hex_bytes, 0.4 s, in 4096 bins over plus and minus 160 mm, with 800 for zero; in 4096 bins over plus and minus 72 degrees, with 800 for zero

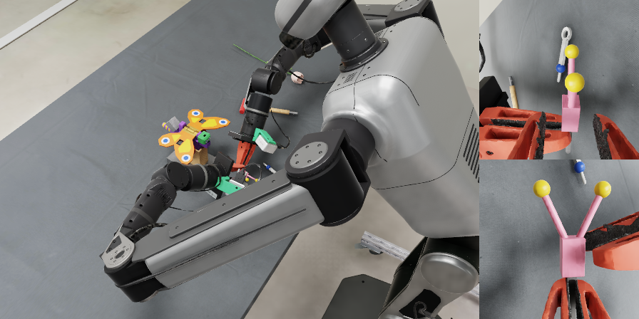R -2 914 812, -30 69 -66, -70 -63 -34, 5. L -7 905 777, 64 55 54, -34 83 -44, 29. Camera 983, 0 74 67, 100 0 0

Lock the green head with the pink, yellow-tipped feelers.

800800800800800800FFF8137F6836800800800B53
